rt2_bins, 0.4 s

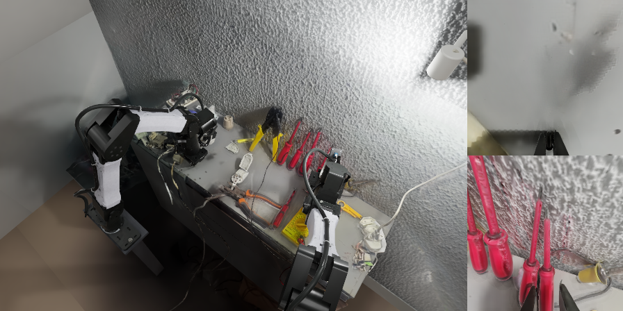R 543 -126 123, 79 27 -55, 35 -93 6, 18. L 333 277 13, 0 -1 -100, 1 -100 1, 5. Camera -19 -222 986, 41 35 -84, 66 -76 0

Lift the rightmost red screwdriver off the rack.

0 128 128 129 128 128 128 207 143 130 187 127 129 140 255
